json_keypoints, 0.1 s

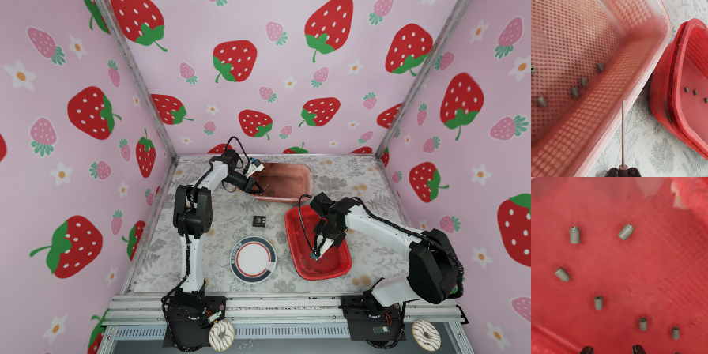R 207 -163 76, 1 3 -100, 63 78 3, 22. L 419 81 120, -7 -80 -59, -67 -40 62, 4. Camera -124 63 878, 63 0 -77, -1 -100 0
{"right": {"points": [205.5, -167.1, 196.1, 193.8, -179.0, 75.4, 219.9, -146.7, 76.9]}, "left": {"points": [427.4, 177.6, 190.8, 410.9, 76.3, 127.4, 427.3, 86.1, 112.1]}}

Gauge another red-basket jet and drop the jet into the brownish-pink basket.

{"right": {"points": [205.1, -170.4, 191.6, 190.5, -187.4, 71.9, 216.8, -155.0, 71.3]}, "left": {"points": [427.4, 177.6, 190.8, 412.4, 77.2, 126.0, 425.9, 85.2, 113.5]}}
